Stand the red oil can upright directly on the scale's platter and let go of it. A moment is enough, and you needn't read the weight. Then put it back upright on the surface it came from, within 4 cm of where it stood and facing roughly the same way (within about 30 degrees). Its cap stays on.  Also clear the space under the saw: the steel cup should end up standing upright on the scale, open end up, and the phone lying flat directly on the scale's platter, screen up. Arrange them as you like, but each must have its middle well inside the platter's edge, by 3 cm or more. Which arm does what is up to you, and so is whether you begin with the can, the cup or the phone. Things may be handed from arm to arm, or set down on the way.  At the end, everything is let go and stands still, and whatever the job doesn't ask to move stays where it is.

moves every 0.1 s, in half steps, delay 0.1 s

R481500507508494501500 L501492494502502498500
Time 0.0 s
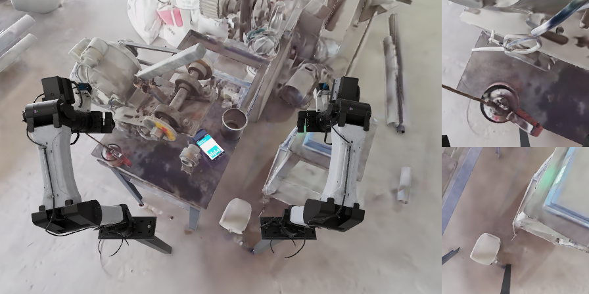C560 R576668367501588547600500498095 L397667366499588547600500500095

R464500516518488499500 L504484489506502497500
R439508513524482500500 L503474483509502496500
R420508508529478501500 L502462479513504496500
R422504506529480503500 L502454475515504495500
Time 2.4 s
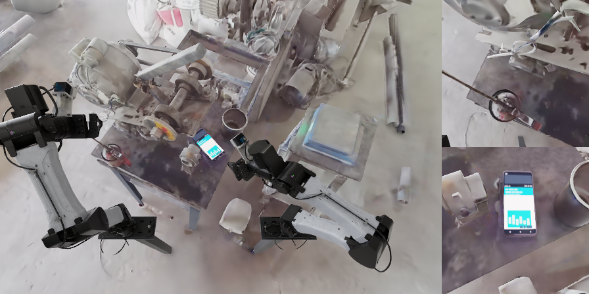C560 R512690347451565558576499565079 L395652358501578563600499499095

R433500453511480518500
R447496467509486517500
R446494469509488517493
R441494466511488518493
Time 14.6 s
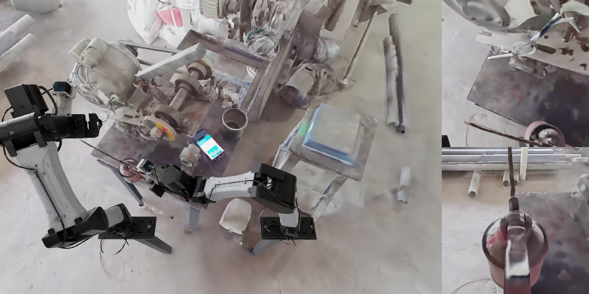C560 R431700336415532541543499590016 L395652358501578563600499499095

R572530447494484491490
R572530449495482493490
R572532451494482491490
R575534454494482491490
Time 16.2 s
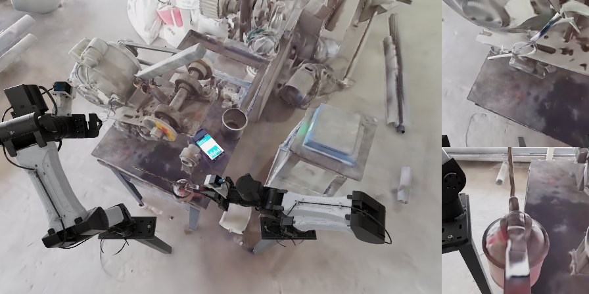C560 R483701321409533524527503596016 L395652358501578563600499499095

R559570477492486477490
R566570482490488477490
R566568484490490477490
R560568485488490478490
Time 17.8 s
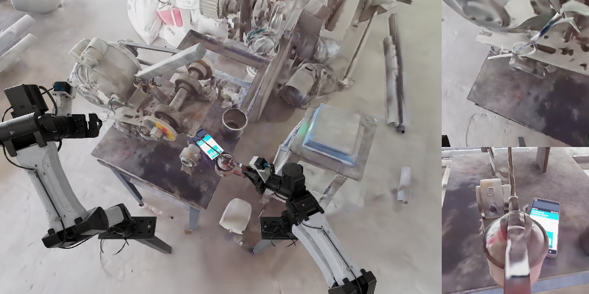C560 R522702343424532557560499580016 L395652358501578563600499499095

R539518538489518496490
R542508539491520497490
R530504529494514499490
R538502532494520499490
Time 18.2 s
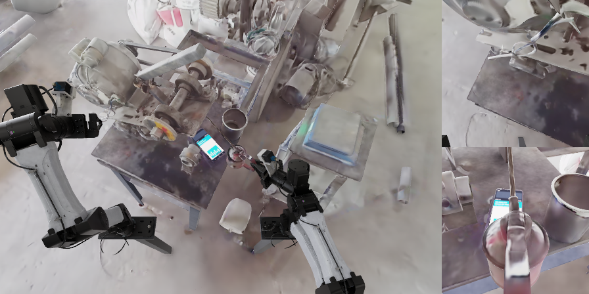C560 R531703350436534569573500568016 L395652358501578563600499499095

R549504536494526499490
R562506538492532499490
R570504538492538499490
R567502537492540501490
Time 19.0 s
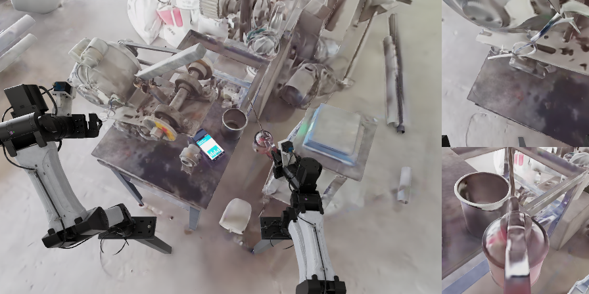C560 R551702360468533589594498534016 L395652358501578563600499499095

R576490541499540504490
R581488543503540504490
R583486542504538501490
R561486534504526501490
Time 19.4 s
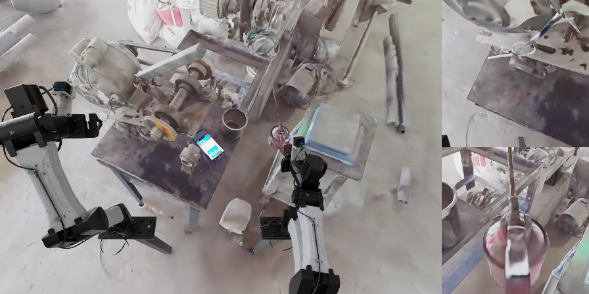C560 R566701366492533594600498509016 L395652358501578563600499499095

R563486534504524501490
R567486535506526501490
R554488531504520501490
R563488534506522499490
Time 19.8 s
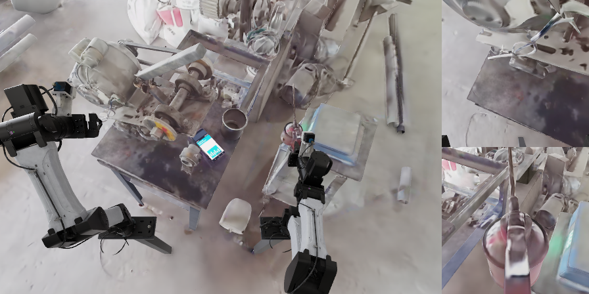C560 R577702370508533594600498492016 L395652358501578563600499499095

R569488536506524499490
R554490531506516499490
R562492530506520499490
R566492531506520499490
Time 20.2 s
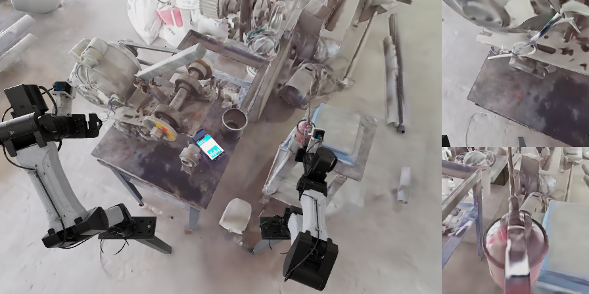C560 R586702372519532593598498481016 L395652358501578563600499499095

R552494529504516499490
R562496530504518499490
R570496530506522499490
R560498530504516499490
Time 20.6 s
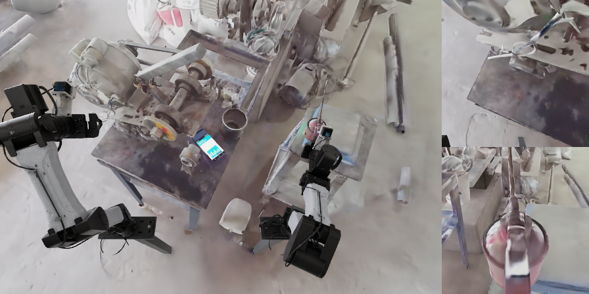C560 R596702376530531590595498469016 L395652358501578563600499499095

R568502531504520499490
R572502530504522499490
R562504530502520500490
R568504531504522499490
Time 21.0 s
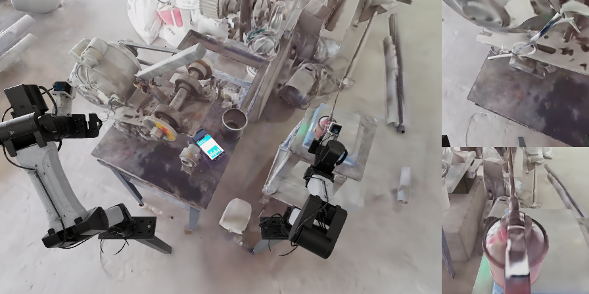C560 R607703379541530586590498457016 L395652358501578563600499499095

R575506531504522499490
R576516539504520499490
R572524542504518499490
R550536544504510499490
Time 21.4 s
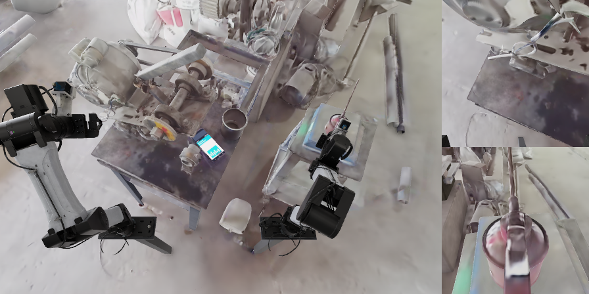C560 R618704383551529581585498447016 L395652358501578563600499499095

R534546545
R525550538502500502490
R520548533500498502490
R512536524
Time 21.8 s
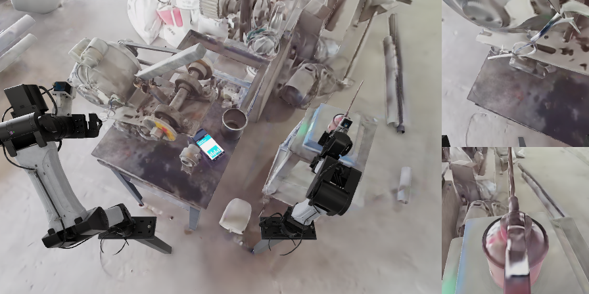C560 R622711388553530580584498445016 L395652358501578563600499499095

R509532519
R504532513
R504538511498496502490
R501538508
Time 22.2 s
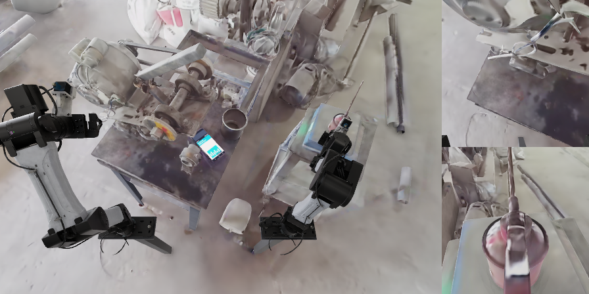C560 R623712389553528580583498445016 L395652358501578563600499499095

R499540506494496503490
R497542505493496505490
R495548505493496505490
R494554503491496506490
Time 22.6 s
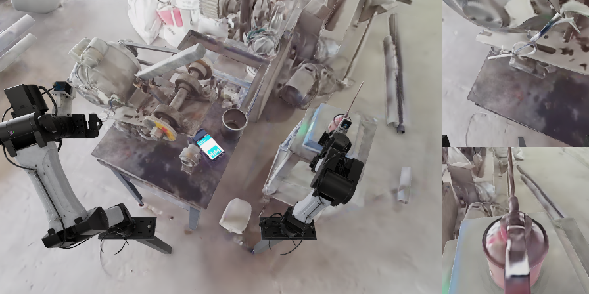C560 R624713390554528580583498445016 L395652358501578563600499499095

R494552503491496506490
R494546501491496506490
R492540501493496505490
R492538501493496505490
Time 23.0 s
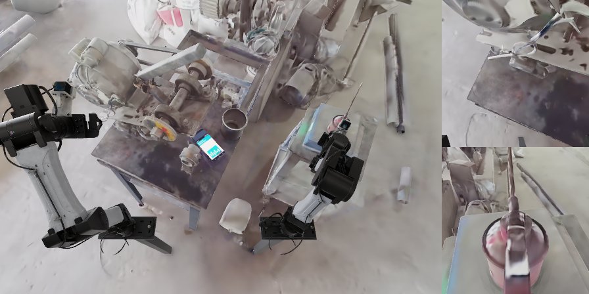C560 R624715390553529579583498445016 L395652358501578563600499499095

R492538501493496505490
R494538501493496505490
R494536499493496505490
R494526499494496503490
R494514499
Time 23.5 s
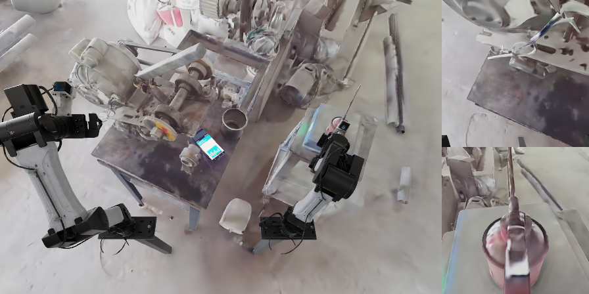C560 R624718390553530579583498445016 L395652358501578563600499499095

R493514497
R495514497
R495514497
R495514497
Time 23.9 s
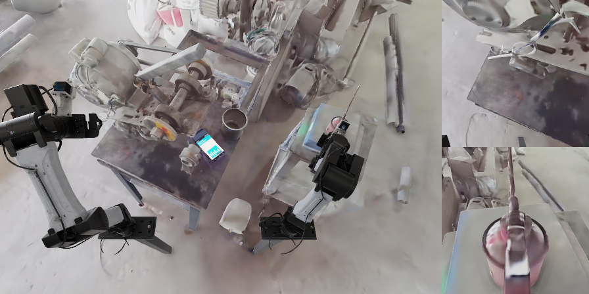C560 R624718390552530580584498445016 L395652358501578563600499499095

R495514497
R495514497
R495514497
R497512496
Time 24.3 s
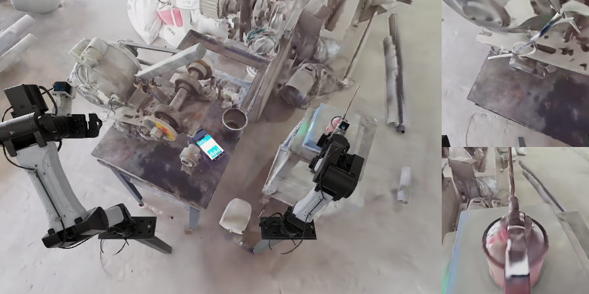C560 R624718390552530580584498446016 L395652358501578563600499499095

R497512496
R497512496
R497512496
R497512496
R497512496
R497512496
R497512496
R497512496
R497512496
R499510496496502503534
R499510496496502503534
R499510496496502503527
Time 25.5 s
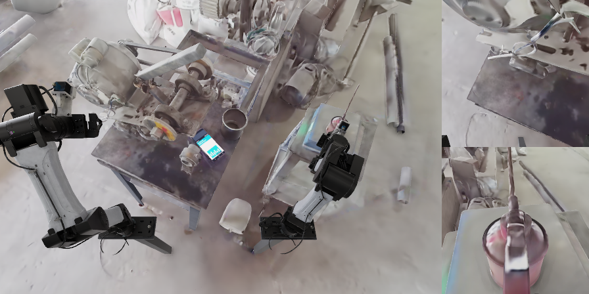C560 R624718390552530580584498446048 L395652358501578563600499499095

R501508496
R504506497
R504504497
R502502498
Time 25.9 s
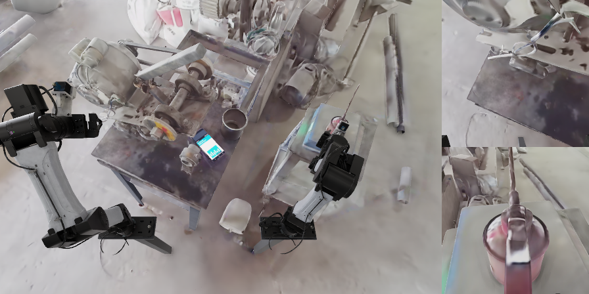C560 R623719390552531580584498446049 L395652358501578563600499499095

R502500500
hold
R504498499
hold
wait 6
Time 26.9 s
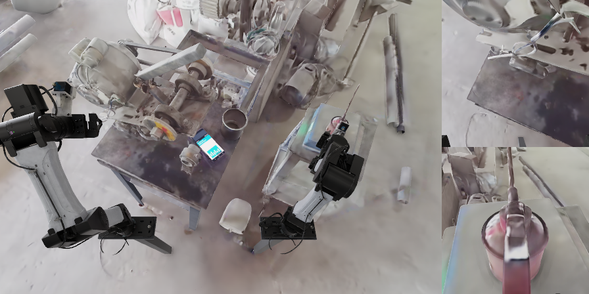C560 R623720389552532579584499446049 L395652358501578563600499499095

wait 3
R500502500498500500460
R498504500498500500460
R497502496494500503470
R497500492491500506484
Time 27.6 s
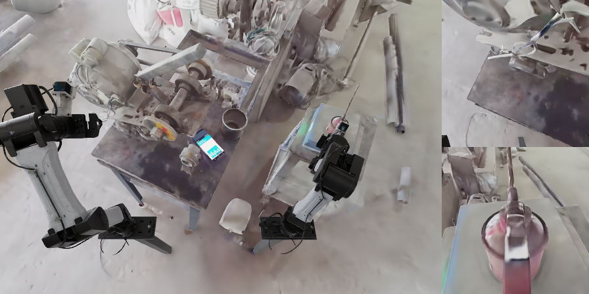C560 R623720389552532579584499446016 L395652358501578563600499499095

R494482491491500506484
R492466489491500506484
R495442493498500500490
R500416502507500495490
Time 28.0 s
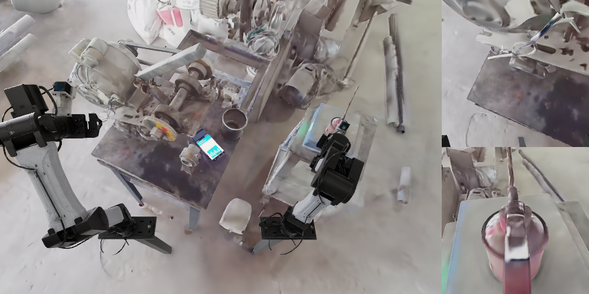C560 R622718387551538577584499446016 L395652358501578563600499499095

R503420508511500492490
R506424513514500489490
R509428517518500489490
R509428517518500487490
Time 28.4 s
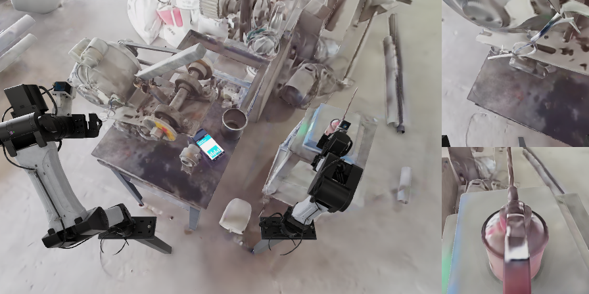C560 R622717386550541576584499445016 L395652358501578563600499499095

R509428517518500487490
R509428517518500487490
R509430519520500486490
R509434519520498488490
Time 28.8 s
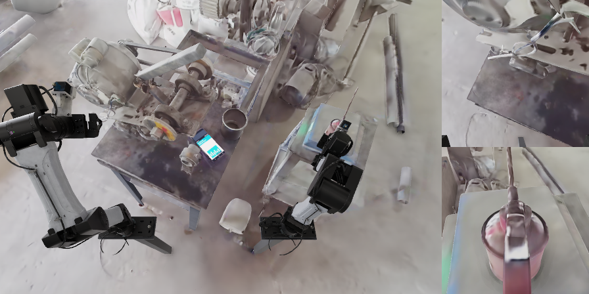C560 R622716386551541576584498445016 L395652358501578563600499499095

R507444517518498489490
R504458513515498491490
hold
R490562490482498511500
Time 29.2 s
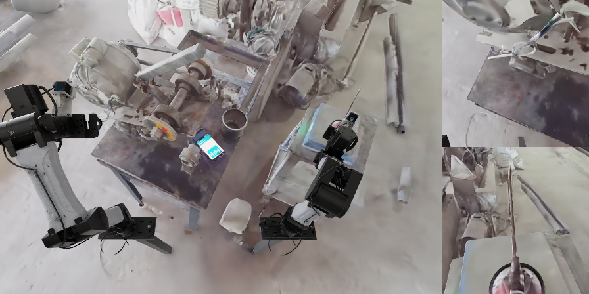C560 R624699390554522581583499445000 L395652358501578563600499499095

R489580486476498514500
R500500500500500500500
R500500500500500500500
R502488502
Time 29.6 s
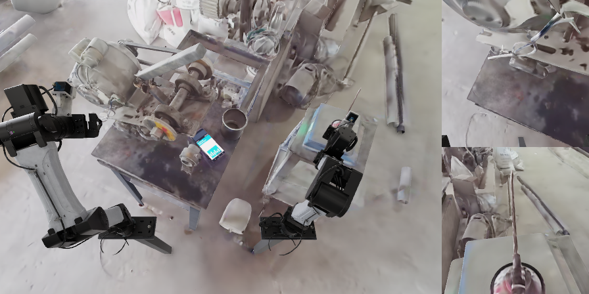C560 R624700390554522581583499445000 L395652358501578563600499499095

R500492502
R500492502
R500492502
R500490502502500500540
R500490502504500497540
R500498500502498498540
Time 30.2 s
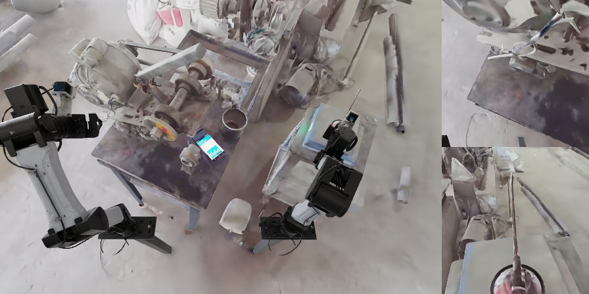C560 R624700390554522581583499445039 L395652358501578563600499499095

R498508498502498498517
R497536494498498500509
R496562489492498503500
R495576485489498504500
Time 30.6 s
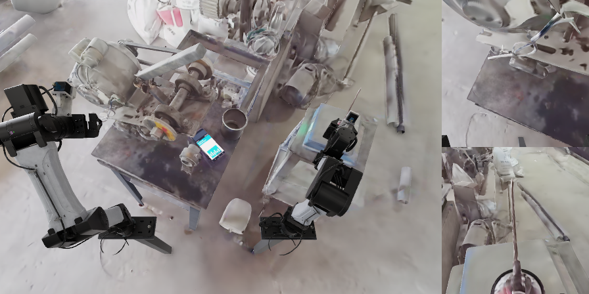C560 R624702390554520582584499445055 L395652358501578563600499499095

R498566486489498504500
R498544490492498501500
R499534492
R500532490494500501500
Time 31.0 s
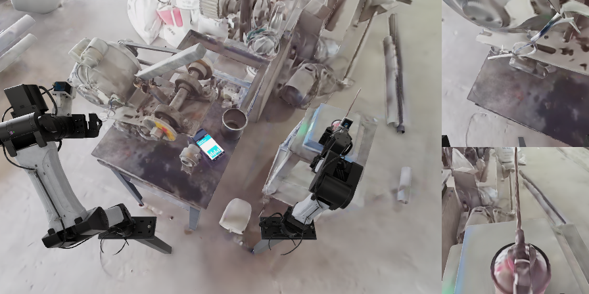C560 R623710389553525581584498446055 L395652358501578563600499499095

R500536490494500501500
R502532489494500501500
R502530489492500503500
R502530487492500503500
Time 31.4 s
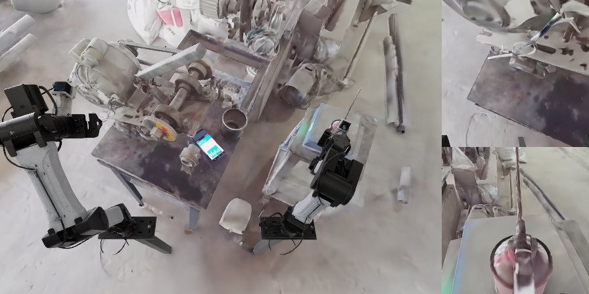C560 R623713388552526581584498446055 L395652358501578563600499499095

R500530488492500503500
R500534488491500504500
R500530490492500503500
R501522492494500503500
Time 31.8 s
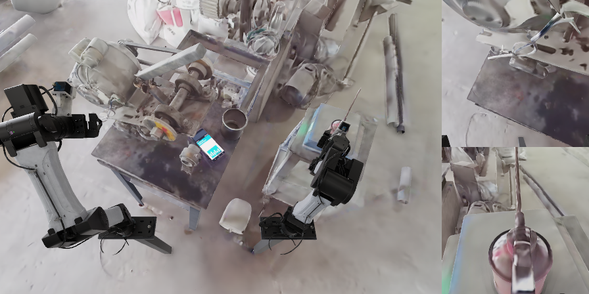C560 R623715388552528581584498446055 L395652358501578563600499499095

R501520492494500503500
R501518492
R501518492
R501516492
R499514494
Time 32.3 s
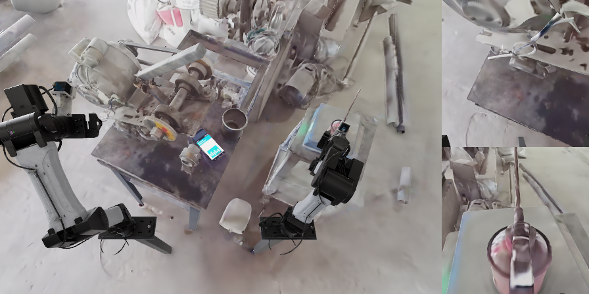C560 R623716387552529580584498446055 L395652358501578563600499499095

R500508498
R500506498
R500504500
hold
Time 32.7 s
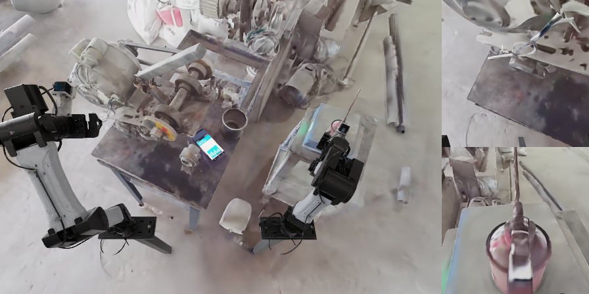C560 R623717387552530580584498446055 L395652358501578563600499499095

hold
R504506501498502500486
R509508503500502500486
R509506503500502500477
R507498505502502498485
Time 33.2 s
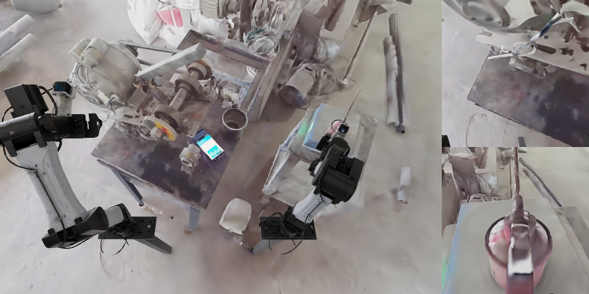C560 R623720386552533579584498446034 L395652358501578563600499499095

R505484505506502497492
R505484505506502497500
R505482505506502497500
R505482507506502497500
R505486505504502497473
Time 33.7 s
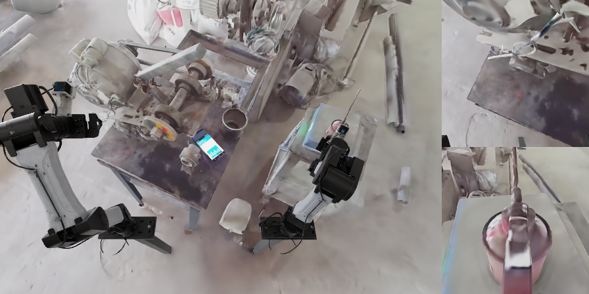C560 R623721386552533579584497446027 L395652358501578563600499499095

R505488505504502497473
R504488501500502500484
R502488500498500500484
R502478498498500500484
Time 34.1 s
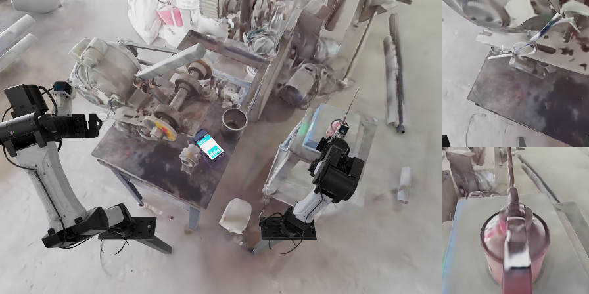C560 R623721386552533579584497446016 L395652358501578563600499499095

R497468496496500503490
R495454497
R498440498
R503424504509500494490
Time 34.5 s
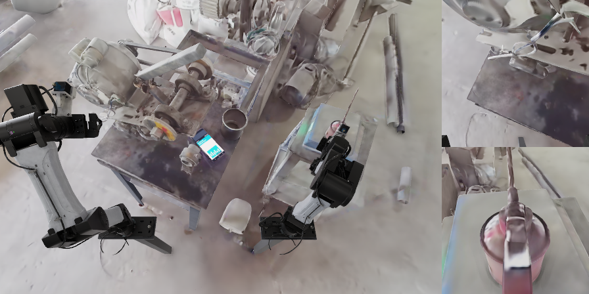C560 R622719385551538577584497446016 L395652358501578563600499499095

R506408509516500489490
R509410515520500486490
R511414518522500486490
R514414520522500486490
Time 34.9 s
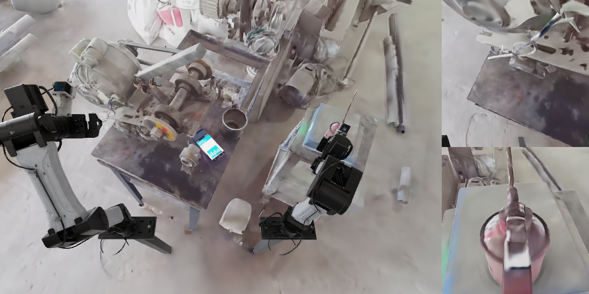C560 R621718383550542576584497446016 L395652358501578563600499499095

R514414522524500486490
R512414522524500484490
R512416522524500484490
R514418520524500484490
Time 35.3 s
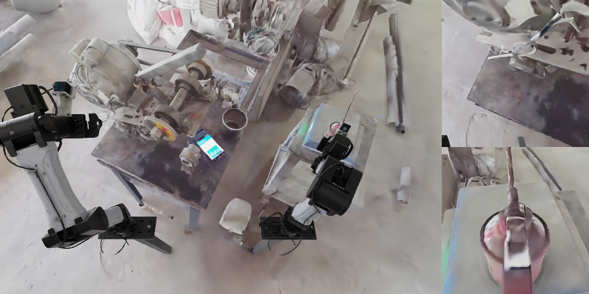C560 R621717384550541576584497446016 L395652358501578563600499499095

R513428518520500486490
R508450513516500489490
R505472507511500494490
R502490502
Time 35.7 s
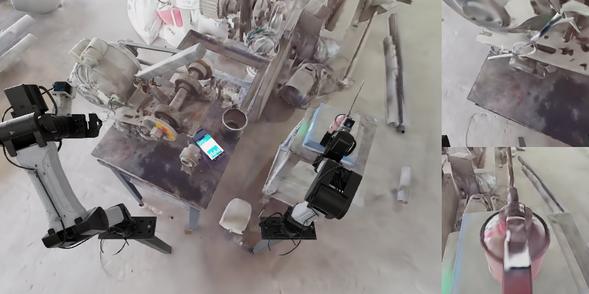C560 R623708386552532579584497446016 L395652358501578563600499499095

hold
R498504500
R498506498
R498508498
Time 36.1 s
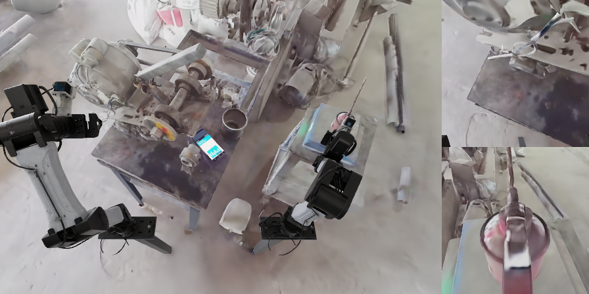C560 R623707386553530580584497446016 L395652358501578563600499499095

R500508498
R498508498
R498508498
R498510498
R500510498
R500508498
R500508498
R498508498
R500508498
R498508498
R470516491495490505490
R443522486491480508490
R421520475490472510490
